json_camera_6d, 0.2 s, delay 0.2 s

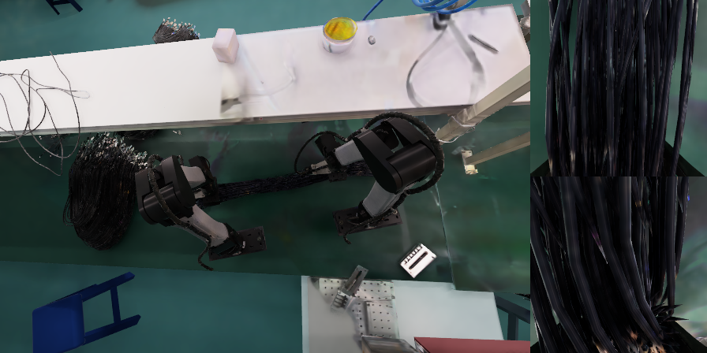R 284 -32 868, 26 10 96, -13 -98 14, 71. L -230 84 921, -12 35 93, -23 -92 31, 74. Camera 942, -14 -24 -96
{"right": {"position": [0.284, -0.032, 0.868], "rotation": [-0.956, 0.165, 0.242, -0.134, -0.981, 0.139], "gripper": 0.071}, "left": {"position": [-0.230, 0.084, 0.921], "rotation": [-0.965, 0.181, -0.187, -0.234, -0.920, 0.314], "gripper": 0.074}}

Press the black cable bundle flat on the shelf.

{"right": {"position": [0.291, -0.030, 0.866], "rotation": [-0.948, 0.172, 0.269, -0.134, -0.979, 0.152], "gripper": 0.030}, "left": {"position": [-0.239, 0.075, 0.921], "rotation": [-0.957, 0.190, -0.220, -0.249, -0.927, 0.281], "gripper": 0.034}}
